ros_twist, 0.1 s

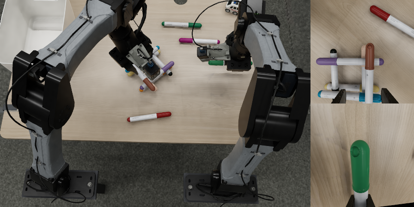R 371 -267 54, 12 -2 -99, 99 0 12, 13. L 324 6 112, -19 -32 -93, -67 73 -11, 44. Camera -26 -45 855, 31 1 -95, 3 -100 0

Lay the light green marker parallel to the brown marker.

right_twist: {linear: {x: 0.016, y: 0.254, z: 0.104}, angular: {x: 0.03, y: 0.23, z: -0.89}}
right_gripper: {position: 0.009}
left_twist: {linear: {x: -0.193, y: -0.025, z: -0.029}, angular: {x: 0.26, y: 0.04, z: 1.23}}
left_gripper: {position: 0.046}
